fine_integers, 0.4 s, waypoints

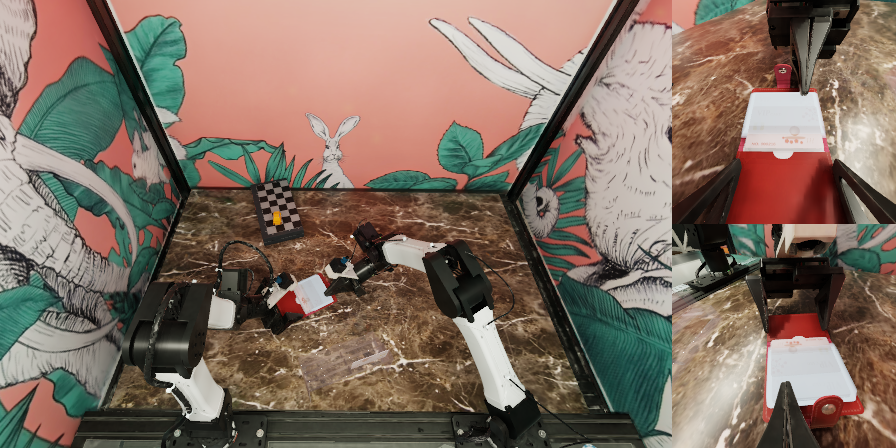R 332 73 25, -39 82 -42, 91 42 -2, 0. L 305 175 18, 39 -73 -56, -88 -48 1, 92. Camera -124 67 878, 64 -1 -77, 0 -100 2
33244,7288,2504,-11277,-17485,-6924,0,30513,17490,1849,20829,-12287,10930,9246

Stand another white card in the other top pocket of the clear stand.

33180,7202,2304,-11281,-17490,-6920,0,31913,15539,2005,20732,-12376,11200,9298
